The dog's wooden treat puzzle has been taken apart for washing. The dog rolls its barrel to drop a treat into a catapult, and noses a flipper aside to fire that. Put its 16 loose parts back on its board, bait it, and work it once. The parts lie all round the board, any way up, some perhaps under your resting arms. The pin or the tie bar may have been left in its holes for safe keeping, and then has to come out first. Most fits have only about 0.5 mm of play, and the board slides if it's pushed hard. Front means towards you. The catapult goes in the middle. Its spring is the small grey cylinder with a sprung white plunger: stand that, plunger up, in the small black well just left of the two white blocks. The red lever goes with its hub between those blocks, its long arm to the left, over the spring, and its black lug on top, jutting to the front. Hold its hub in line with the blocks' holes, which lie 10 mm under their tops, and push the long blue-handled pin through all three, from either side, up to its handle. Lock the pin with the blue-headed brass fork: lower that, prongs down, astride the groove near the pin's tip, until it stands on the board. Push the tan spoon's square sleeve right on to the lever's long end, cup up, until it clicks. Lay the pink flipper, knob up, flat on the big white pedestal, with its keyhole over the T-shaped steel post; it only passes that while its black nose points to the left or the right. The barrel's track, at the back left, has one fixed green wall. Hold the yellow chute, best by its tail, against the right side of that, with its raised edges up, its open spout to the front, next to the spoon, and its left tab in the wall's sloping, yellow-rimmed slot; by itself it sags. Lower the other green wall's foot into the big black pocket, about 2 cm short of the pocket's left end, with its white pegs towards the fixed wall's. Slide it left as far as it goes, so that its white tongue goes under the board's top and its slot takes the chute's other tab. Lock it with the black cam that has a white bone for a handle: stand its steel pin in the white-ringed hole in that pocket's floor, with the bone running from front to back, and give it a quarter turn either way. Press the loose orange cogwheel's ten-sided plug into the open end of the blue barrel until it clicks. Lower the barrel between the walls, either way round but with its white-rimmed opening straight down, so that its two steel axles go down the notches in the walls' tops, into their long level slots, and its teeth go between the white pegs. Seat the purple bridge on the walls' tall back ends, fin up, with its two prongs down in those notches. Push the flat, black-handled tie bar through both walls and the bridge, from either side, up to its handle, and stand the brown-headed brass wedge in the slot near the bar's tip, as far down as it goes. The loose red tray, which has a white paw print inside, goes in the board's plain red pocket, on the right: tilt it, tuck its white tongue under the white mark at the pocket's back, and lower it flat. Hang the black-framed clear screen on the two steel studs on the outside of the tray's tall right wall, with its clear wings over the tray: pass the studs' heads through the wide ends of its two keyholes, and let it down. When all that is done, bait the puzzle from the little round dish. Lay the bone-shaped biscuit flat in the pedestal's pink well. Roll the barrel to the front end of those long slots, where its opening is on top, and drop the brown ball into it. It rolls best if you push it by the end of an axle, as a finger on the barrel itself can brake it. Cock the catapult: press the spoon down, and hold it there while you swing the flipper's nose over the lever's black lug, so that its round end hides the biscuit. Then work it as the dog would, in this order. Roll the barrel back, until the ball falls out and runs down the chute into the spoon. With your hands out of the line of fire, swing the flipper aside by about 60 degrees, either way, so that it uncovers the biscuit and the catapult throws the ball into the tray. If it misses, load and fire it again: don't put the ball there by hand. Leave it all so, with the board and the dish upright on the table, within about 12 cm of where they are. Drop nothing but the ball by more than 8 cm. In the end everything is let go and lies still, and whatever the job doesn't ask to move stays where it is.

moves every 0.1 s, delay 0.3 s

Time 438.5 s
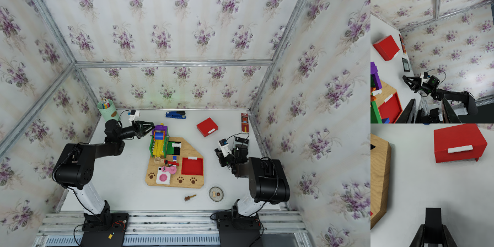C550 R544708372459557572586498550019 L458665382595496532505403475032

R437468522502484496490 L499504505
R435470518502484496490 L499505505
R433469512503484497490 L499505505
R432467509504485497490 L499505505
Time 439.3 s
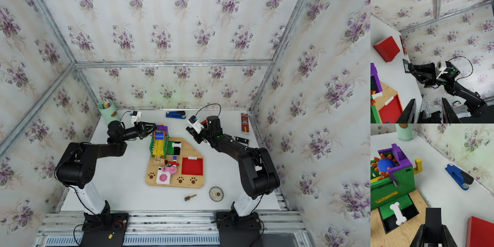C550 R498680389433548557559487580019 L459665382594496534505404473032

R452480489503491498490 L500503503
R460482490503492498490 L500501502
R478490494502496498490 L500501502
R491496499 L500501502
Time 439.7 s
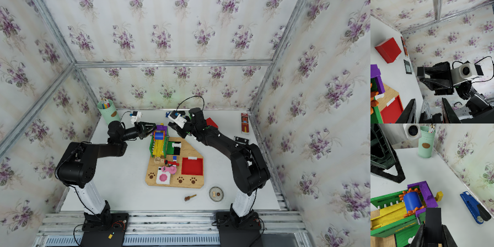C550 R476668386424545548545482588019 L459666383594496535506404473032

L500501502
R502501503 L500501502
R502500503
R501498503
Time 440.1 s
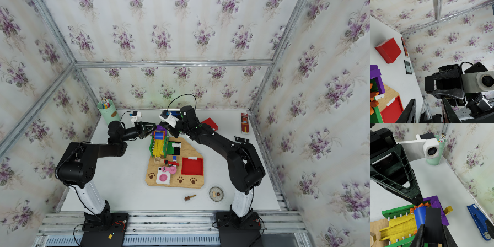C550 R470666384423545545540481589019 L459666383594496535506404473032

R501498503
R501498503
R501498503 L500498501
R501498503
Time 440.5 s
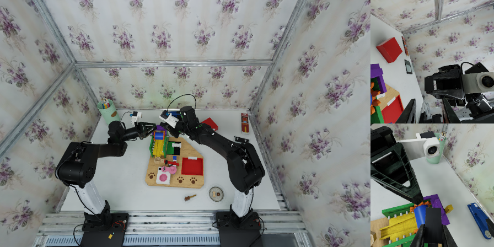C550 R470667384423545544540481589019 L459666383594497535506404474032

R501498503
R501497503
R500498502
hold
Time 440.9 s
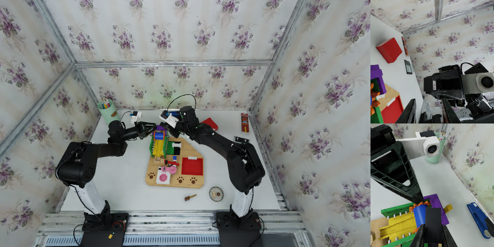C550 R470667385423546545541480589019 L459666383594496535506404474032

hold
hold
L506498504500499501500
L511497508501498502500
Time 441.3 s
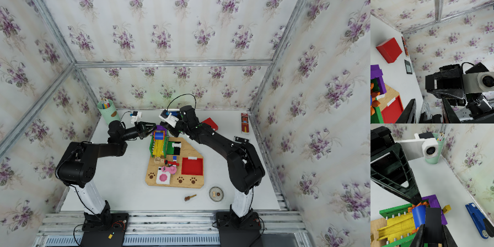C550 R470666385424545546541479589019 L459666383594497535506404474032

L514497511501498502500
L513499508
L511503506
L509504505
L510503504
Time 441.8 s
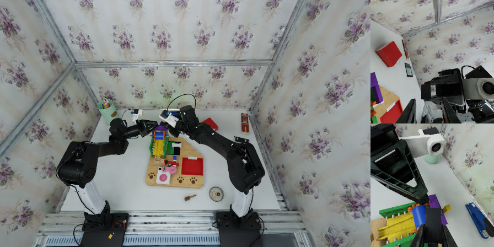C550 R470666385424545546541479589019 L462664386593497537508405471032

L511501503
L511501503
L508501502
L506501501
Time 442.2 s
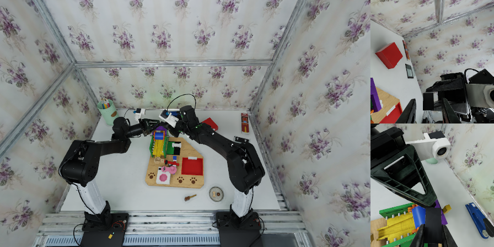C550 R470666385424545546541479589019 L464665388593498537509404472032

L505501500
L505500500
L504501499
L503501499
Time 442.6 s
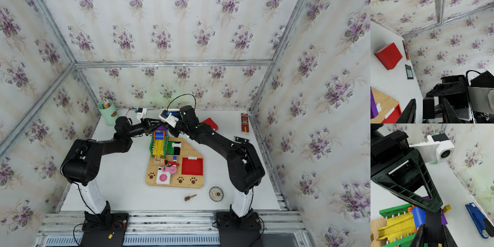C550 R470666385424545546541479589019 L466665389593498538509404473032

L503501499
L503501499
L503501499
L503501498
L503501498
L503500498
L502500499
L502501499
L502500499
L502500499
L502500499
L502500499
L502500499
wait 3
L500500499500500500468
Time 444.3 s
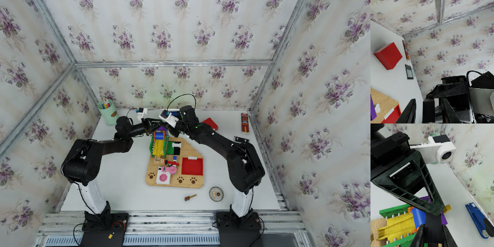C550 R470666385424545546541479589019 L467665389593498537509404473032

L500500499500500500468
L500500499500500500487
L500499499500500500487
L500499499500500500487
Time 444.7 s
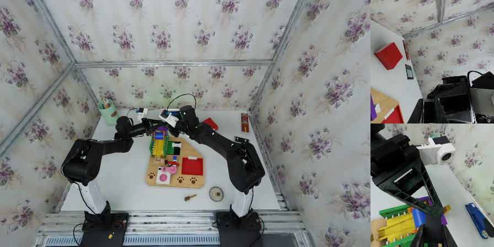C550 R470666385424545546541479589019 L467665389593498538509404473014

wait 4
R501502499499500500514
R501503499498500500507
R507499495498500500506
R514495490 L500498499
R521489481498499499500 L499497499
R528483474498499498500 L499497499
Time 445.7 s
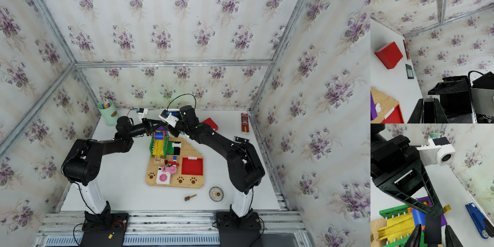C550 R470666385424545546541480589027 L467666389593499537509404474014

R517488457495495492505 L477499509499496499490
R503500443491492486505 L455500520496493498490
R496525426486488477500 L431503527493489497490
R494540414484486470500 L416506531490488496490
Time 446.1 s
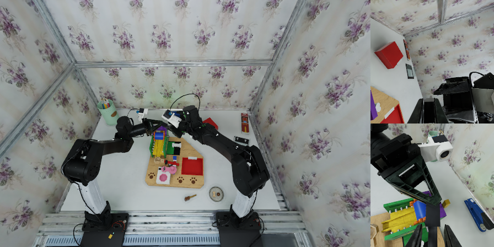C550 R476662381425547546542480589028 L467666389593499538509404474014

R506547410486485466500 L417511525489489494490
R517547411488485463500 L423515519488491494490
R530546414491484462500 L431520510489493493490
R540548414492483460500 L436520507491494493490
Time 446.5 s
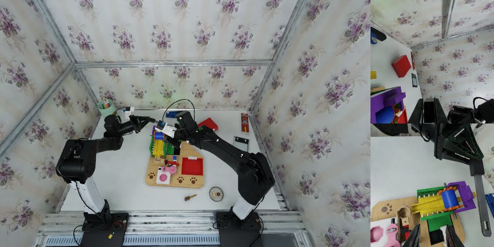C550 R470671358433569527523485596031 L441667399585500553511402482014

R552550417494480458500 L441526502493494493490
R561552419496479457500 L444531500494494494490
R567550430498478458500 L463534496497496495490
R569545439500478460500 L482537494498498496490
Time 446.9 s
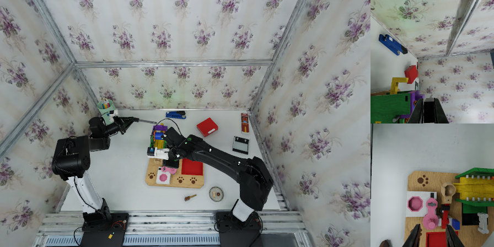C550 R473684332457590510498488599031 L419676404578502563505400497014

R563538456501481467500 L504531492
R557533466502483473500 L517525491
R544531481501489481500 L515512493
R533529489501493487500 L509503496
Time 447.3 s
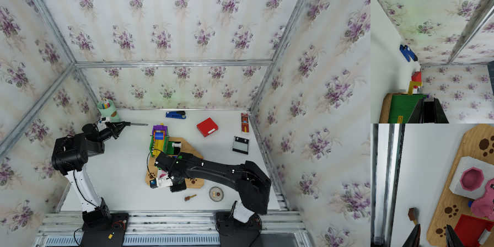C550 R487699311491600502472495596031 L408688404574502568501400502014

R521519495500497492500 L501500497
R514511497500498495500 L499502497
R511506496500498496500 L498503497
R513506495499498495500 L498504497
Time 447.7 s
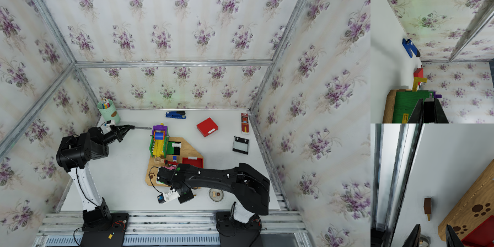C550 R496707307504600503464498593031 L413690403576501565501400501014

R515506494499498494500 L498504497
R516506494498498494500 L498504497
R516506494498499494500 L498504497
R516506494498499494500 L498504497
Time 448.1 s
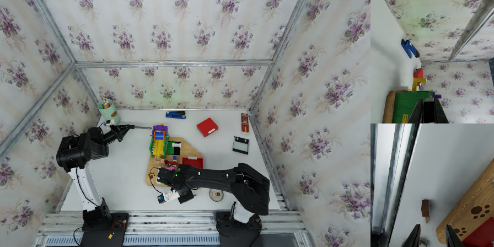C550 R495707308502600505464497593031 L413690403575501566501400500014

R516505493498499494500 L498504497
R516505493498499494500 L498504497
R516505494498499494500 L499505497
R516505494498499494500 L499504498
R516505493498499494500 L499502499
R516505493498499494500
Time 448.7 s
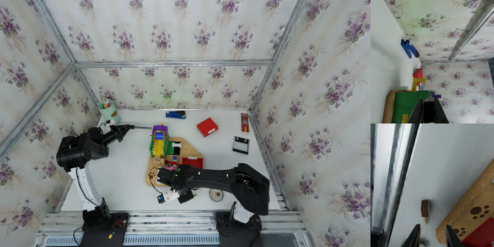C550 R494707308502600505463496593031 L413690402575501566501400500014

R516505493498499494500
R516505494498499494500
R516505494498499494500
R514504494498499494500
R513503495498499495500
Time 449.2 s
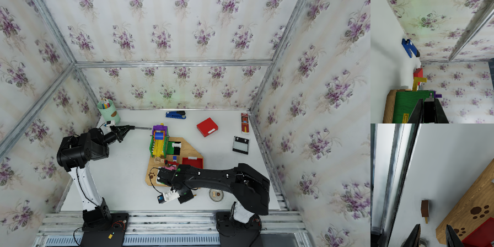C550 R495708308503600505463497593031 L413691402575501566500400500014

R513503495499499495500
R513503495499499495500
R512503495498499495500
R512502495498499495500
R512502495498499495500
R512502495498499495500
R512502495498499495500
R512502495498499495500
R511502495499499496500
R509502496499500496500
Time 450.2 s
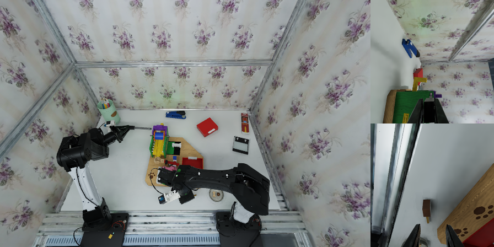C550 R496708308504600504463497593031 L413691402575501566500400500014

R505501497
R502500499
hold
hold
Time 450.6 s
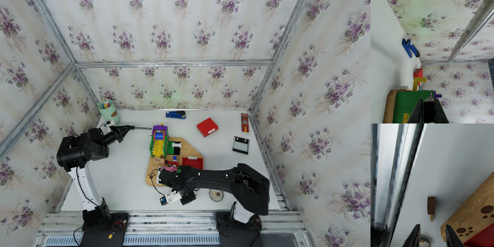C550 R498709306507600503462500593031 L413691402575501566500400500014

hold
L503500501500499500490
L506501502
L507500502501498500490
L506499502
L506499502
L506499502
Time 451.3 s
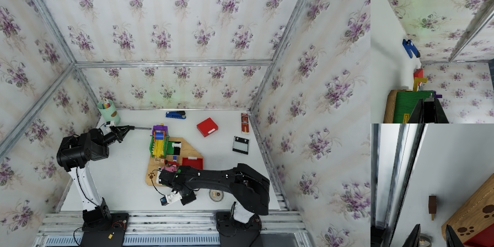C550 R499709306508600503462500593031 L413691402574501567500400501014

L505499502
L505499501
L506498501
L506498501
